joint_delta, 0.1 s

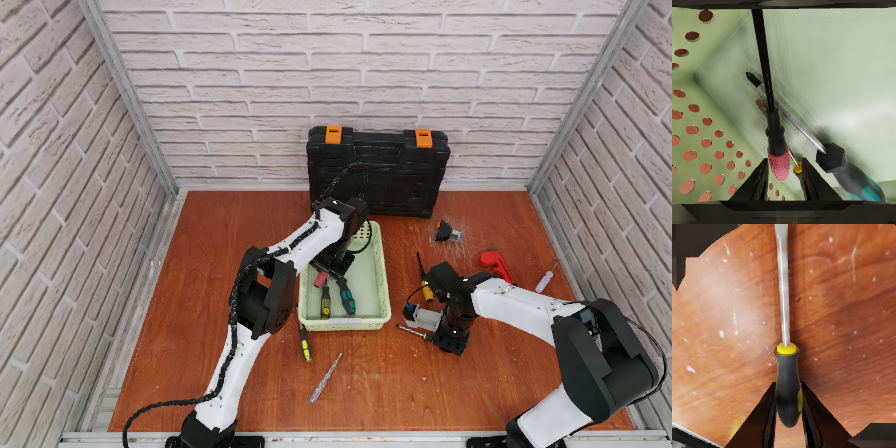R joints 21 92 50 -49 1 -37, 224 -198 14, -2 -1 -100, 89 -45 -1, 23. L joints -32 136 121 -75 -10 -4, 406 85 42, 7 16 -98, -48 -86 -18, 34. Camera -129 64 891, 64 0 -77, -1 -100 0

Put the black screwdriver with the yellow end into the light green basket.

R509442565400507520477 L498506561438502498501
